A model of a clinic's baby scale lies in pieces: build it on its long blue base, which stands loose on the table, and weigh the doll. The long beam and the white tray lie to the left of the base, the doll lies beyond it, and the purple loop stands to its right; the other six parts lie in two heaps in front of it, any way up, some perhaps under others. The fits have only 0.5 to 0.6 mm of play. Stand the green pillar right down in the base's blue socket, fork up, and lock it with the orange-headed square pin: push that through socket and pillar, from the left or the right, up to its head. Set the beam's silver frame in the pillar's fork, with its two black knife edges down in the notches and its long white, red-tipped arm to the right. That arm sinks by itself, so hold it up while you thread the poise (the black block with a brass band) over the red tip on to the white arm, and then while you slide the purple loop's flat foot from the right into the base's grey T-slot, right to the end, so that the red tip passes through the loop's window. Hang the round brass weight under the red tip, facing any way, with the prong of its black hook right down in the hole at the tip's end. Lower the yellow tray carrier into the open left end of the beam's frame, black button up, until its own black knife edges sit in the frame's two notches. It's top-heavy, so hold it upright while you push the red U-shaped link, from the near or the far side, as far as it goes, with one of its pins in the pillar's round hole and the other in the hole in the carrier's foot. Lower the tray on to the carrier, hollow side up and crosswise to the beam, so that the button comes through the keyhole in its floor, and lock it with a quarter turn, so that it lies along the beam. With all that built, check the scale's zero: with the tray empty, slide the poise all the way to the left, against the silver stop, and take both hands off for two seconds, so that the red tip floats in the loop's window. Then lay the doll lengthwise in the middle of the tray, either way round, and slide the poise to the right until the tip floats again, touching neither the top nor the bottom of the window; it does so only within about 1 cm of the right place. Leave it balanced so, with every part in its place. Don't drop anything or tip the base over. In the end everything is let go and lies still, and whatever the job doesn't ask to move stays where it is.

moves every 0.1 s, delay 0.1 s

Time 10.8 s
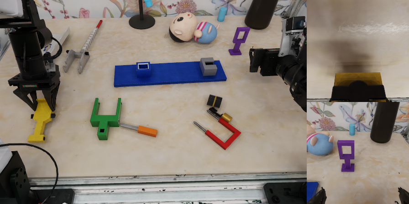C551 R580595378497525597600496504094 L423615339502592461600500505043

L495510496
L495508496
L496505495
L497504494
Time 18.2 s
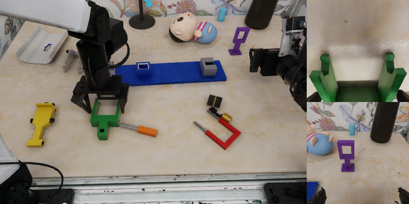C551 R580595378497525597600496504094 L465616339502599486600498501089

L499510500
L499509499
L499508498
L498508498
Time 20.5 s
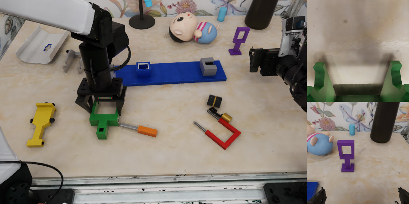C551 R580595378497525597600496504094 L465614339502599485600498500072

L511456517516514485490
L510464518516515484490
L512470521517516483490
L514472524519517482490
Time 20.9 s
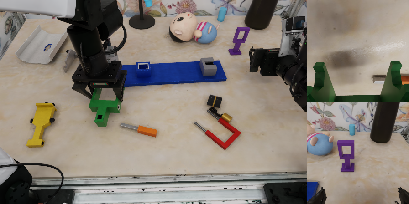C551 R580595378497525597600496504094 L468604343513599496598486487072

L516474526521518481490
L516475525521518481490
L517475526522518481490
L518474527523518480490
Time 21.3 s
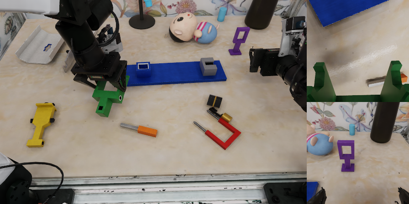C551 R580595378497525597600496504094 L471600348528596507592475469072

L519472528524519479490
L519470529524519479490
L520469530525519479490
L521468530526519478490
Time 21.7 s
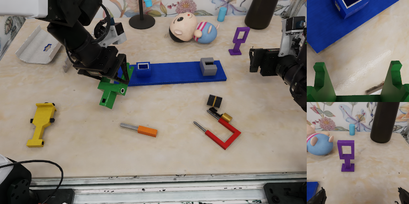C551 R580595378497525597600496504094 L475597354547587516580466450072

L521468529526519478490
L521466529527520477490
L522465529527520477490
L522467528527520478490
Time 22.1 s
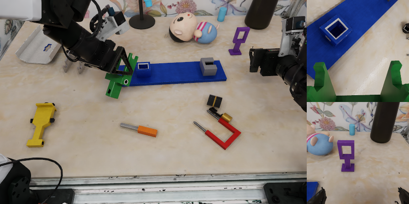C551 R580595378497525597600496504094 L478592359562576521567464435072

L521470527526520478490
L520471526526520478490
L519471525526520478490
L519469525527520478490
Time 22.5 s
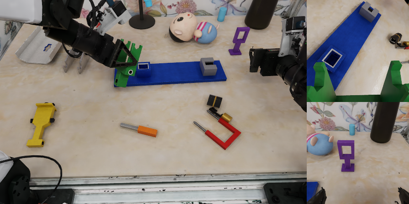C551 R580595378497525597600496504094 L483589366577560521549465420072

L519467524528520478490
L518465525528520477490
L517463526529520477490
L517461527530519476490
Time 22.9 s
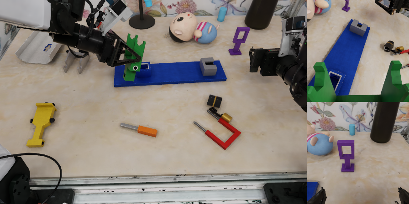C551 R580595378497525597600496504094 L487589370588544516531470410072

L516463525531519477490
L514466523530518478490
L509468517525514483490
L505473512521510487490
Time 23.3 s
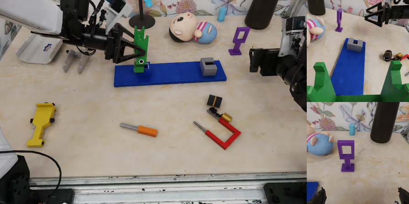C551 R580595378497525597600496504094 L491587376596527509515481403072

L502476508518507490490
L501481508516506492490
L500488507513505493490
L500491506511504494490
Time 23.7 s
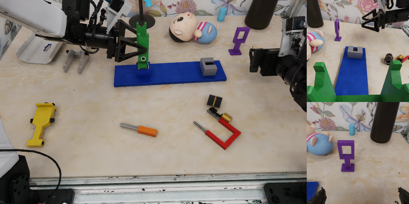C551 R580595378497525597600496504094 L492586377597521507510488401072

L499491506511504495490
L499491505510504495490
L498490504509503495490
L498488504509503495490
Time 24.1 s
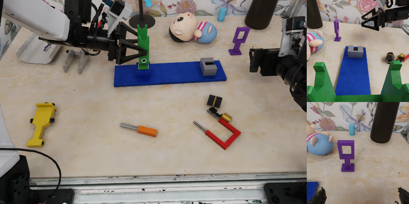C551 R580595378497525597600496504094 L492588377598520506509489401072

L498485503509503496490
L498486502508503496490
L498487502507502496490
L498487502507502496490
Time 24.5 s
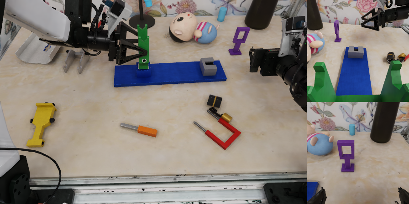C551 R580595378497525597600496504094 L492588378598519506508492401072

L498488502506502497490
L498491501504501498490
L500494501
L500495501
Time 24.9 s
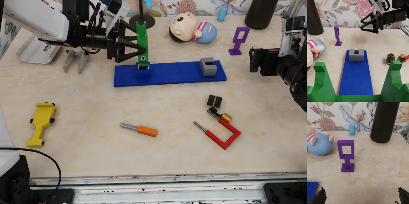C551 R580595378497525597600496504094 L492586378599516506506496400072

L500496501
L500497500
L500498500
L500498501
L500498501
L500498500
L500498500
L500498500
L500498501
L500498501
L500498500
L500501501
L500504501
L500508501501500500490
L499511501
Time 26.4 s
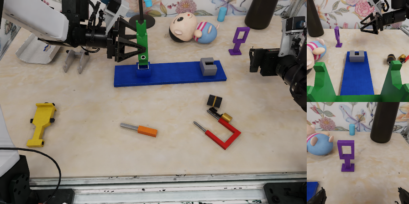C551 R580595378497525597600496504094 L492585378599515506506497400072

L499511500
L499512500
L499513499
L499513499
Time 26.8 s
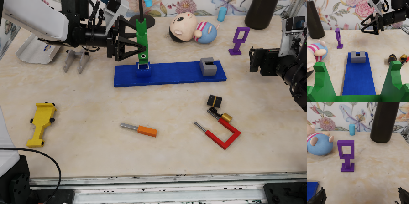C551 R580595378497525597600496504094 L492584378599515506506499400072

L499513499
L499514499
L499513499
L500511500
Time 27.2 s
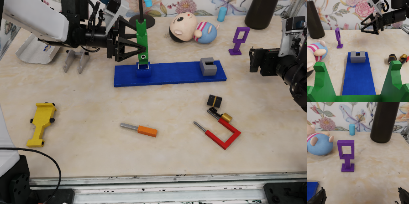C551 R580595378497525597600496504094 L492586378599515506506499400072

L500508500
L500503500
hold
hold
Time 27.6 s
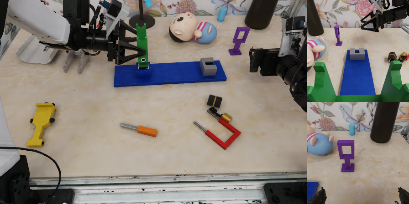C551 R580595378497525597600496504094 L491588378599515506506498400072

hold
L499503500
L499506500500500501490
L499509500
L499510500
L499508499
L499505499
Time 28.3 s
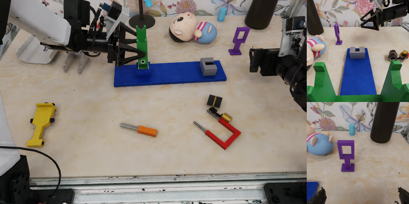C551 R580595378497525597600496504094 L491589378599516505506498400072

L499504500
L499504500
L499504500
L499504500
L499503500
L499503500
L499503500
L499503500
L499503500
L499502500
L499502500
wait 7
L501506500497500501490
L502510501496500502490
L502514501496500502490
